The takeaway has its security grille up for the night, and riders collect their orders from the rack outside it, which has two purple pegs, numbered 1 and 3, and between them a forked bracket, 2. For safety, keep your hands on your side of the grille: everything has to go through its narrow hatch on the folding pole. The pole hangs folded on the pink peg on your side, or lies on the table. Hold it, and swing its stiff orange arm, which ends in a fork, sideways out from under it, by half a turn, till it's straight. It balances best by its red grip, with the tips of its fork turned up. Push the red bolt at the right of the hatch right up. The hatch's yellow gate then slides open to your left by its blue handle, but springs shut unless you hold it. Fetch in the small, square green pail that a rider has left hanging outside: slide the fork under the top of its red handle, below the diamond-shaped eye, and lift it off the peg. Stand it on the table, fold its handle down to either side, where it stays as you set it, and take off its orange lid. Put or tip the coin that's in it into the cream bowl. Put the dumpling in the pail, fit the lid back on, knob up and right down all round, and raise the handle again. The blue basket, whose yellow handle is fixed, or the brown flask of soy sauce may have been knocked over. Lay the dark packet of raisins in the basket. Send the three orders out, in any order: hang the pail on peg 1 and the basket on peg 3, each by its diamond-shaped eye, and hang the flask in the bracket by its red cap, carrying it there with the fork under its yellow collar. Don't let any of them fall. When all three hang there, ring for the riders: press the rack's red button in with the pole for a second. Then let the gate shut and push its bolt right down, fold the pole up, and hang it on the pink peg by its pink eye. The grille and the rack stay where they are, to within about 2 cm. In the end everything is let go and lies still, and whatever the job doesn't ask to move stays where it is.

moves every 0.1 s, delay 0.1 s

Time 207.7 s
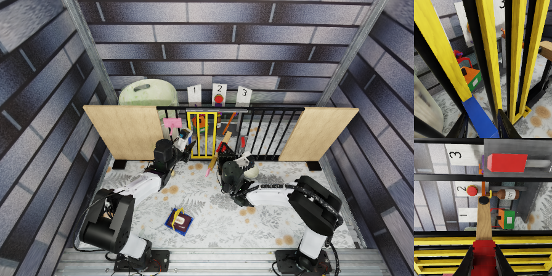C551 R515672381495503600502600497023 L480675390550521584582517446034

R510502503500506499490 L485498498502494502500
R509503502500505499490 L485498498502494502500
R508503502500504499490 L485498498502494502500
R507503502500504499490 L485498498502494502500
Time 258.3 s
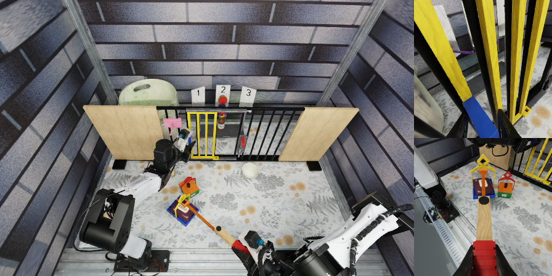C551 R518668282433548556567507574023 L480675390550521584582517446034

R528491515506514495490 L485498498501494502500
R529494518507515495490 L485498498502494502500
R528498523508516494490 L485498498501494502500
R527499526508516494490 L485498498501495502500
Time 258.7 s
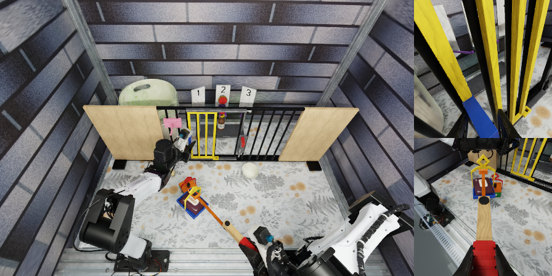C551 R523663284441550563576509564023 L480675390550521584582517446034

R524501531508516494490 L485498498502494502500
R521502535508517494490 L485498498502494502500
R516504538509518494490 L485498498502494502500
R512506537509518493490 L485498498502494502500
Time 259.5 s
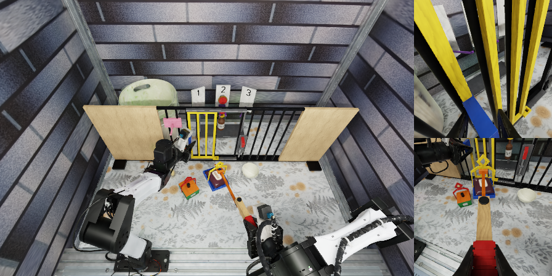C551 R528666301468550581594509532023 L480675390550521584582517446034

R488516525507516492490 L485498498501494502500
R486516524507516493490 L485498498502494502500
R486515522506514492490 L485498498502494502500
R489514520506512492490 L485498498502494502500
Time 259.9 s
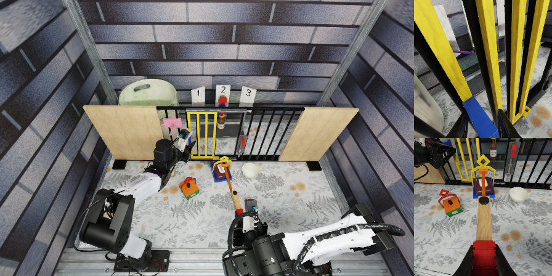C551 R522671308485550585599506514023 L480675390550521584582517446034

R493511517506510492490 L485498498501494502500
R500507512506506492490 L485498498502494502500
R502506510505505491490 L485498498501494502500
R504505510505504490490 L485498498502494502500
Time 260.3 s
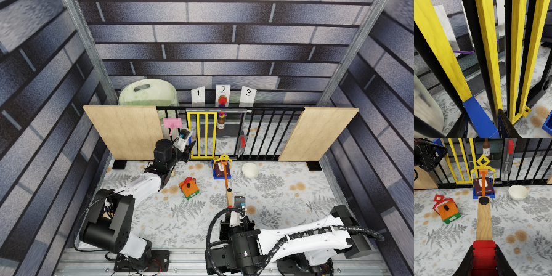C551 R517675312494549587600507503023 L480675390550521584582517446034

R503505511505505489490 L485498498502494502500
R505507510505504488490 L485498498501494502500
R506507510505504487490 L485498498501494502500
R509505508505503487490 L485498498502495502500
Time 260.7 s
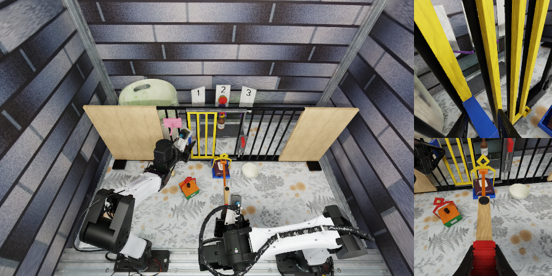C551 R514676314497549587600509498023 L480675390550521584582517446034

R509505508505503487490 L485498498501494502500
R509505508505503486490 L485498498502494502500
R510504508505502486490 L485498498502494502500
R512503507505501486490 L485498498501494502500
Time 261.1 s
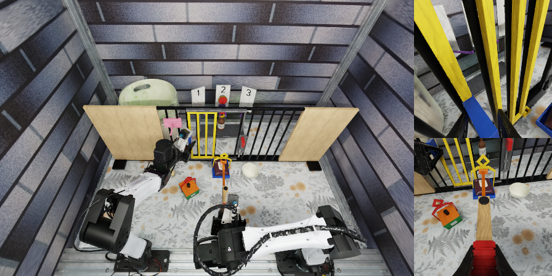C551 R513677315500549587599509495023 L480675390550521584582517446034

R514502506504500486490 L485498498501495502500
R514501505504500486490 L485498498502494502500
R514501505504500486490 L485498498502494502500
R514501505504500486490 L485498498501494502500
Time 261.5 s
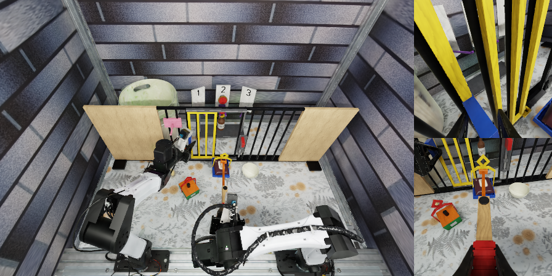C551 R512677315501549587599509494023 L480675390550521584582517446034

R513501504504500487490 L485498498501494502500
R511501503504500489490 L485498498501494502500
R509500502503499492490 L485497498502494502500
R507500501502499495490 L485498498501494502500
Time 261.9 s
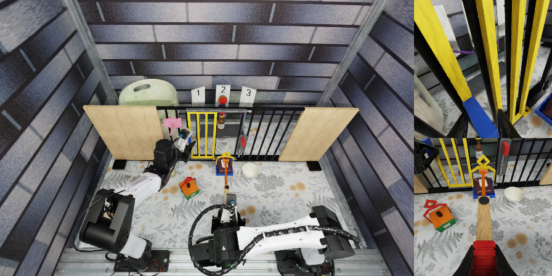C551 R514677316505546589600501494023 L480675390550521584582517446034

R505501501501500497490 L485498498501495502500
R504501500 L485498498502494502500
R502501499 L485498498502494502500
L485498498501494502500
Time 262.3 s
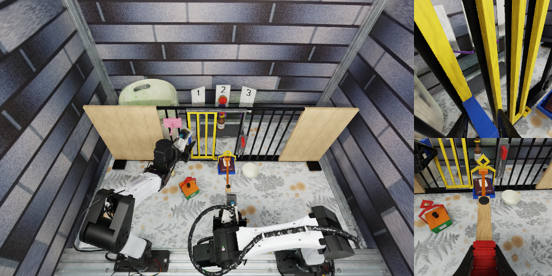C551 R516677317506545589600498494023 L480675390550521584582517446034

L485498498501494502500
L485498498501495502500
L485498498502494502500
L485498498502494502500
L485498498501494502500
L485498498502494502500
L485498498502494502500
L485498498502494502500
L485498498502494502500
L485498498501494502500
L485498498502494502500
R499501501499499500490 L485498498501495502500
R497501503 L485498498502495502500
R496501506 L485498498502495502500
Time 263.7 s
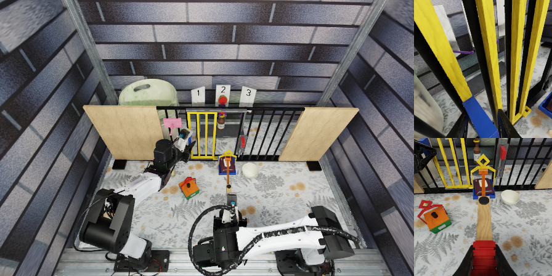C551 R516678317507545589600497494023 L480675390550521584582517446034

R495499509 L485498498502494502500
R497499512 L485498498502494502500
R497498513 L485498498501494502500
R497497514 L485498498501494502500
